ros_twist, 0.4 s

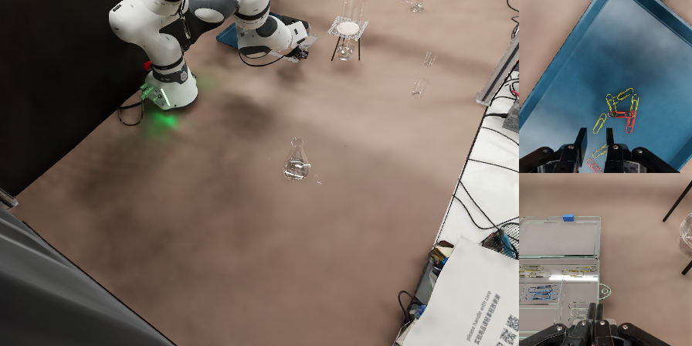R 287 -105 23, -1 65 -76, 100 1 0, 3. L -18 -28 47, 0 1 -100, 85 52 1, 24. Camera 845 -1142 900, -36 44 -82, 83 55 -7

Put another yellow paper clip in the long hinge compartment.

right_twist: {linear: {x: 0.001, y: 0.000, z: 0.000}, angular: {x: 0.00, y: 0.00, z: 0.00}}
right_gripper: {position: 0.000}
left_twist: {linear: {x: 0.001, y: 0.000, z: -0.009}, angular: {x: 0.00, y: 0.01, z: -0.02}}
left_gripper: {position: 0.024}
